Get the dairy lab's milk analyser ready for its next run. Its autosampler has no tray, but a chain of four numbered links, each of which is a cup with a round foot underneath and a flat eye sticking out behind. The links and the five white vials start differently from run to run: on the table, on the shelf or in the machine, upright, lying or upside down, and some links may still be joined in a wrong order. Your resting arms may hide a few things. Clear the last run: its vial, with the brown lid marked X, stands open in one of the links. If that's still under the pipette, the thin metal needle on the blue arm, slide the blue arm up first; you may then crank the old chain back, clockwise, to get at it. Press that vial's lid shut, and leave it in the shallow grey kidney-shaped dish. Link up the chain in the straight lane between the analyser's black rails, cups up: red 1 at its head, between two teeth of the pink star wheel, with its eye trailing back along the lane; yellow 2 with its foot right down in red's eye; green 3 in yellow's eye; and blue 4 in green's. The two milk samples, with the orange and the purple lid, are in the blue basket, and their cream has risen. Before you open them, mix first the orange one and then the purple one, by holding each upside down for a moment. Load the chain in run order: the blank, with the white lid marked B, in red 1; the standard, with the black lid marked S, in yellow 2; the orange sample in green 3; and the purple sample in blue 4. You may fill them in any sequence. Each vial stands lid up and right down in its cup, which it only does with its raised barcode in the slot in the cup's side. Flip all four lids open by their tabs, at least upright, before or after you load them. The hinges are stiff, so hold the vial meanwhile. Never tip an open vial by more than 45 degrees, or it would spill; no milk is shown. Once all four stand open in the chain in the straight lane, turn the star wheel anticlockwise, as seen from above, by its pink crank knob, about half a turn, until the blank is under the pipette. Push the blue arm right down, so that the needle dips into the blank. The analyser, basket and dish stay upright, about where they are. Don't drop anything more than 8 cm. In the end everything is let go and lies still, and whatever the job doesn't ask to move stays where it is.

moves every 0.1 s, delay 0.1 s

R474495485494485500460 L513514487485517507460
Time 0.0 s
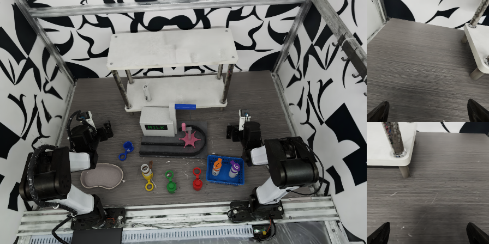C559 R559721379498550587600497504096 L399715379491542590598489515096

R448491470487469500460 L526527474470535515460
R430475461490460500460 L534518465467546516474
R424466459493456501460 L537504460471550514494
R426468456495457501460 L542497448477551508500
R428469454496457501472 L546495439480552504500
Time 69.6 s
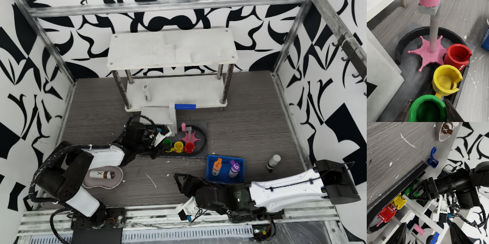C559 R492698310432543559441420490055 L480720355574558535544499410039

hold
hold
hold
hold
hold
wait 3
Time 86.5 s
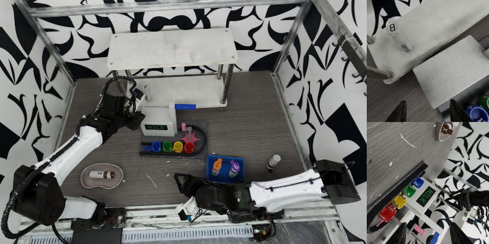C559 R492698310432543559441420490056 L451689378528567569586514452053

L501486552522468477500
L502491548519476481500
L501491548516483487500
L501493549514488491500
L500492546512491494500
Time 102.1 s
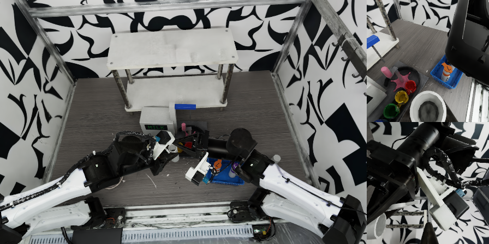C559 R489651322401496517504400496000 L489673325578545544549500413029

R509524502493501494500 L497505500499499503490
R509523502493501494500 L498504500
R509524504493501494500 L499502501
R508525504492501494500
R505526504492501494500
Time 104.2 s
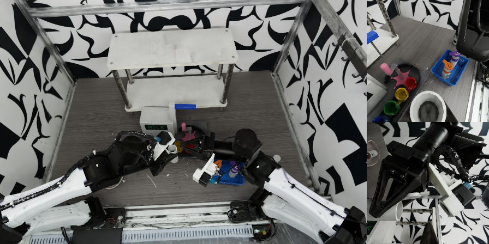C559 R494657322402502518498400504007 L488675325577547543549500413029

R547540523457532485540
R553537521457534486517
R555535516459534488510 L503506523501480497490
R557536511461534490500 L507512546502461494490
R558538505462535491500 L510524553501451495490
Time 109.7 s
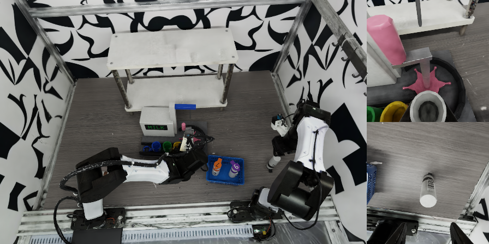C559 R589700332500600500598500521056 L502713352514547587599502483029

L500505499
L500505499
L500505499
L500505498
L500505499
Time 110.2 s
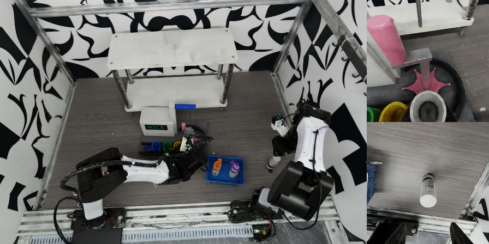C559 R589700332500600500598500521056 L502713353515546587599501483029

L500505499
L500505499
L500500500500500500490
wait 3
R502515506503500499500 L500492500
R504530512505500498500 L499484501
R502542508503500499500 L498484501500500500527
R500544504501500500500 L498485500500499501527
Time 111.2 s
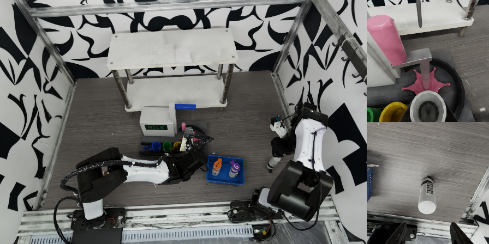C559 R589705332500600501598499522056 L502713353515546587599501483033

R499535502500500500500 L496484497500499500519
R499528501499500501500 L496479495501498499500
R500518501 L496473489502497497500
R501511501 L495468483503497497500
R500507500 L499460478504499495500
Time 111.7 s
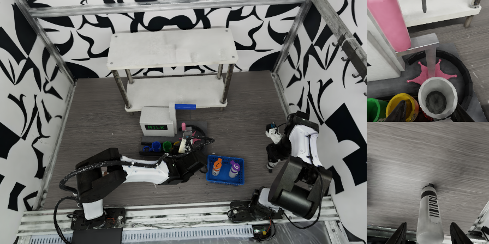C559 R589715332500600501597499523056 L499715350512551585598506483055

R499506499 L501456477505500494500
R499506498 L499461486506499494500
R498506497 L497469495505497496500
R498506497 L495475502505496497500
R499504498 L495478503505496498500
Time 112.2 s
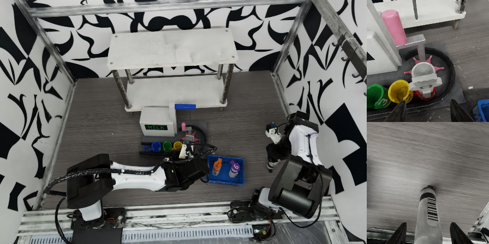C559 R589716333500600501597499523056 L501710342516550585598503480055

R500502499 L497477504505497497500
L497476504505497496500
L499477503505498496500
L500481502504498497500
L501490501
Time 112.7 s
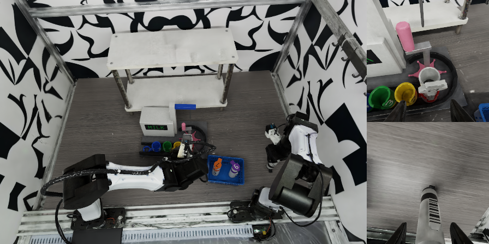C559 R589717332500600500597500523056 L500706343514547587599502483055

L502497500
L502500499
L502500499
L502501500
hold
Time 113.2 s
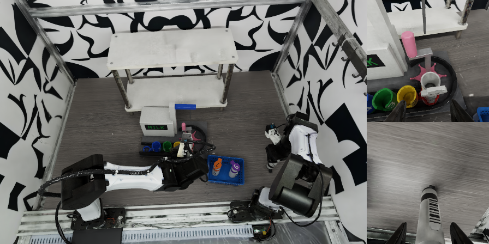C559 R589717332500600500597500523056 L500704343514546588599501484055

hold
hold
L501502500
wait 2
L501502500
L501502500
L501502500
L500502500
L500502500
L500502500
R499500500500500500463 L500502500
R499500500500500500463 L500502500
R500500500500500500479 L500502499
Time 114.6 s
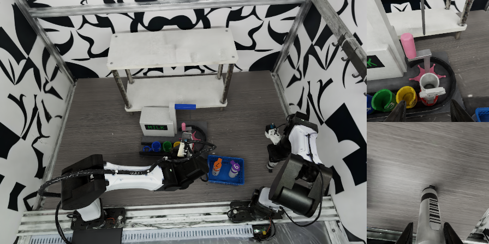C559 R589717332500600500597500523035 L500703343514545588599501484055

R500500500500500500490 L500502499
R500500500500500500490
R500500500500500500490
R500487500 L497503482492502498500
R500475500 L495505464485503496500
R496461487494503499490 L493489464474501484500
R492452474489506498490 L492469473466497472500
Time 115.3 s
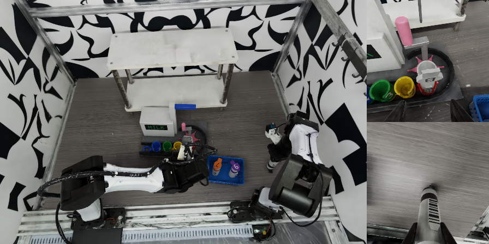C559 R588714332499600499597501522029 L500706338516553583598500481055

R483445466492504490490 L491454484460492464500
R475442462495501484490 L489454488457490462500
R466443477511492480490 L488464484454492464500
R464446491525488479490 L489472479452495465500
R461460514535486486490 L492469480452497464500
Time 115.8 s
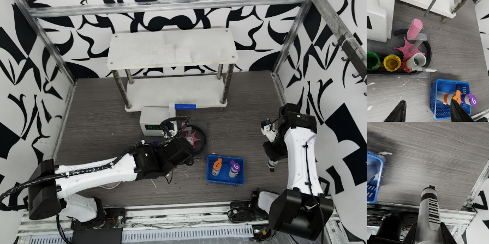C559 R578694325513599504595487529029 L497689334539572557587451501055

R460470531539487493490 L496461481453498462500
R456480544539489503490 L498452488456500461500
R448482556541489509490 L498447493459501460500
R439475558542489516490 L490451507467499465500
R430467558543488522490 L483457517474497469500
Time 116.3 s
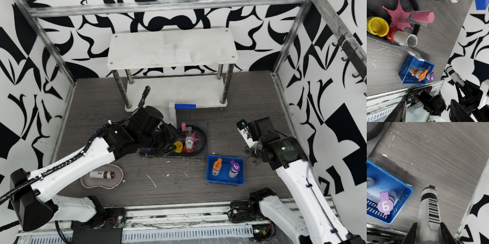C559 R558688332506588547584470545029 L492677336568569526557428540055

R424459550542488528490 L489467510484499478500
R420453543541487532490 L498475499492502485500
R418446530539486536490 L506479491498504490500
R418439521537486539490 L506482492500504493500
R423436507533485541490 L504483495501503494500
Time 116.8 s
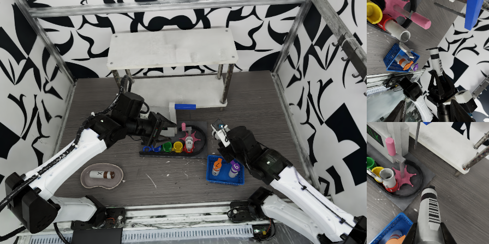C559 R528685342469563571579476556029 L487671341579559518541429557055

R428435497530485542490 L503484496502502494500
R441446489524486537490 L502486497502501495500
R452456483518487531490 L501490498502501497500
R472460490514493524490 L500495499
R485462498510498519490
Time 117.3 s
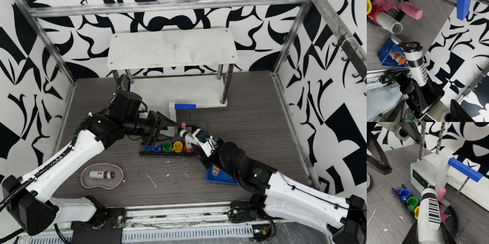C559 R504680336436533569569487571029 L488667340582555517538426555055

R494463504508502515490
R497468504507502513490
R498472504506502511490
R498474503506502510490
R499477503505502508490
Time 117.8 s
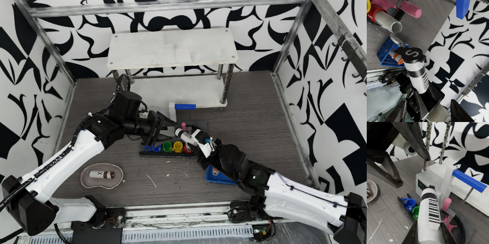C559 R502675335432525569569490572029 L488667340582554516538426555055

R499482502504501507490
R500486501503501505490
R500490501502501503490
R500495500
hold
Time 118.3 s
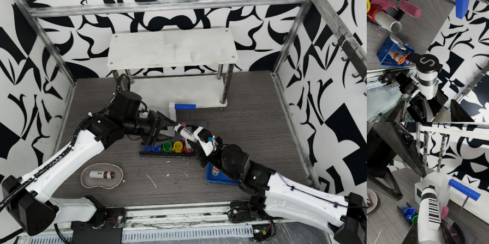C559 R502671336432518571571492570029 L488667340582554517538426555055

hold
hold
hold
hold
hold
hold
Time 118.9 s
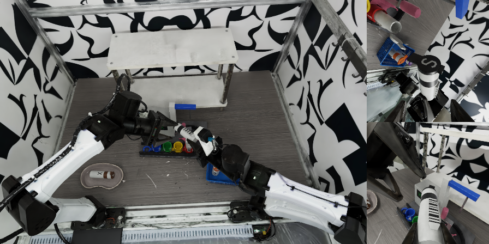C559 R502670336432517571571492570029 L488667340582554517538426555055

hold
R500503500
R500503500
R500503500
R500503500
R500502500
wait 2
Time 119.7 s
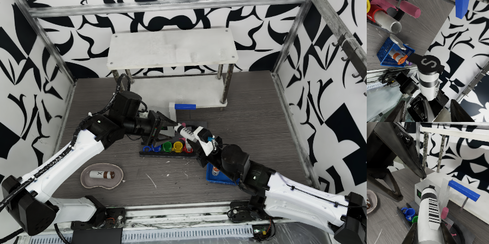C559 R502670336432517571571492570029 L488667340582554516538426555055

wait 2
L511505507
L522509513499500500500
L528514512498501500500
L528515507
L520509502499500499500
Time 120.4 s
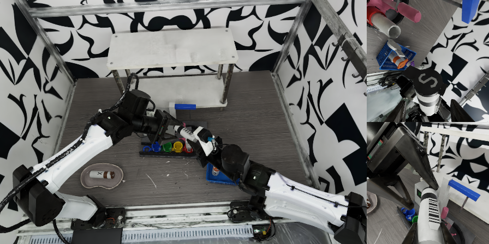C559 R502670336432518571571492570029 L494672343581557514541428556055

L515504501
L509502501
L506501502
L504500501
L503501501
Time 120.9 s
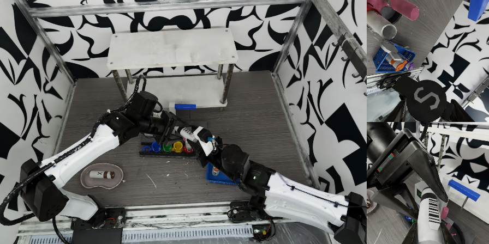C559 R502670336432518571571492570029 L497673343581557514541428555055

L503501500
L503501500
L503502499
L501502499
L500503499
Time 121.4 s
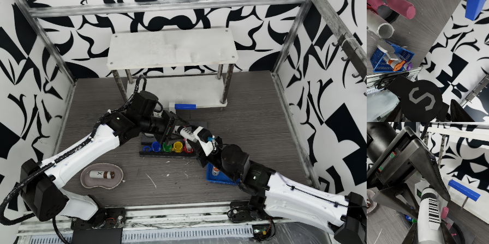C559 R502670336432518571571492570029 L498673344582556514540427555055

L499504499
L499504499
L499504499
L499502500
hold
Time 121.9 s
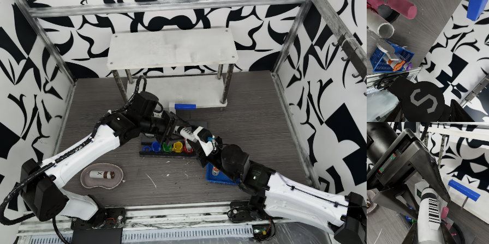C559 R502670336432518571571492570029 L498673343582556514540427556055

hold
hold
L500501500500501500462
L500501500500501500462
L500500500500501500479
L500500500500501500486
